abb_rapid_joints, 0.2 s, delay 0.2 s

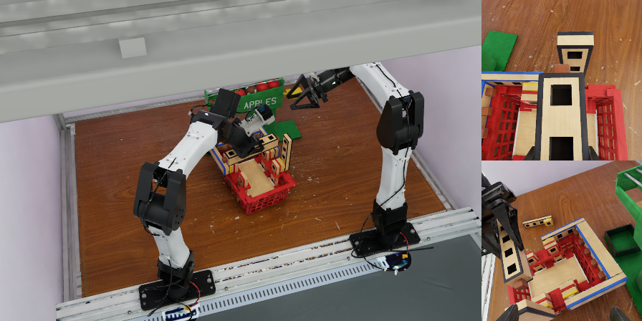R joints 8 104 107 -77 -60 -54, 351 -120 291, 4 87 -50, 94 -20 -26, 70. L joints -38 84 76 -42 25 30, 263 12 229, 20 -69 -70, -97 -24 -4, 31. Camera -598 311 1164, 65 -19 -74, -27 -96 1
T_ROB_R: MoveAbsJ [8.0,104.3,107.1,-77.1,-59.5,-54.3], vmax, fine, tool0;
T_ROB_R: g_MoveTo 70.3;
T_ROB_L: MoveAbsJ [-37.6,84.1,75.7,-42.0,25.0,30.4], vmax, fine, tool0;
T_ROB_L: g_MoveTo 31.3;

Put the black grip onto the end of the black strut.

T_ROB_R: MoveAbsJ [6.6,103.2,97.0,-77.7,-61.8,-86.5], vmax, fine, tool0;
T_ROB_R: g_MoveTo 71.4;
T_ROB_L: MoveAbsJ [-37.9,85.0,75.2,-42.9,26.5,30.1], vmax, fine, tool0;
T_ROB_L: g_MoveTo 0.0;
